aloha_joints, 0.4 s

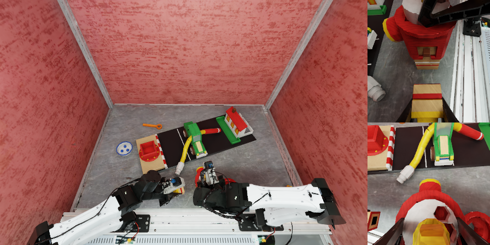R joints 84 73 56 -52 42 60, 140 -51 163, 69 18 -70, 27 -96 1, 64. L joints -52 38 19 -18 18 13, 110 72 113, 21 -79 -57, -97 -26 1, 31. Camera -119 58 886, 63 -1 -78, -1 -100 1
[-0.914, 0.672, 0.339, -0.312, 0.317, 0.231, 0.33, 1.464, 1.280, 0.981, -0.914, 0.730, 1.055, 0.69]

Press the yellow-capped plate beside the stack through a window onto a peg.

[-0.914, 0.672, 0.339, -0.312, 0.317, 0.231, 0.00, 1.459, 1.294, 0.988, -0.923, 0.705, 1.061, 0.31]
